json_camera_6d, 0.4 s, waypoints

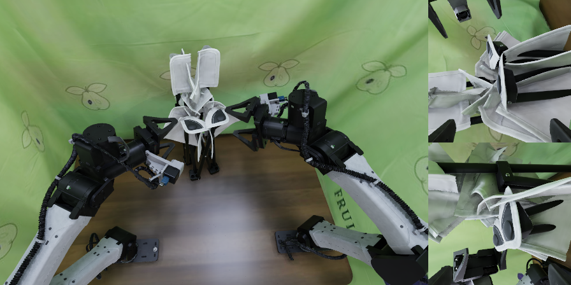R 52 -54 600, -86 -19 47, 28 59 76, 90. L -111 -21 592, 70 -43 57, -21 64 74, 90. Camera 866, 1 -51 -86
{"right": {"position": [0.052, -0.054, 0.600], "rotation": [0.422, -0.783, 0.458, 0.277, 0.592, 0.757], "gripper": 0.090}, "left": {"position": [-0.111, -0.021, 0.592], "rotation": [0.684, 0.633, -0.362, -0.205, 0.643, 0.738], "gripper": 0.090}}

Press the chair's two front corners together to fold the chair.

{"right": {"position": [0.099, -0.038, 0.588], "rotation": [0.530, -0.726, 0.438, 0.292, 0.641, 0.710], "gripper": 0.094}, "left": {"position": [-0.144, 0.005, 0.567], "rotation": [0.731, 0.586, -0.351, -0.202, 0.676, 0.709], "gripper": 0.094}}
